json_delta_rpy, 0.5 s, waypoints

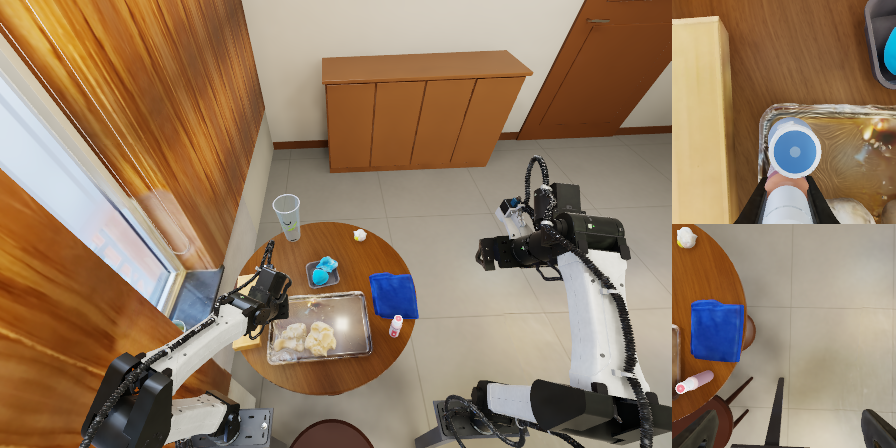R 272 -351 311, 46 2 -89, 3 -100 -1, 94. L 285 213 85, 49 1 -87, 5 -100 1, 23. Camera -100 26 871, 66 0 -75, -3 -100 -3

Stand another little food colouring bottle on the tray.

{"right": {"position": {"x": 0.0, "y": 0.0, "z": 0.1}}, "left": {"position": {"x": -1.3, "y": -0.2, "z": -8.2}, "rotation": {"roll": 0.0, "pitch": 1.1, "yaw": -0.5}, "grip": 0.55}}
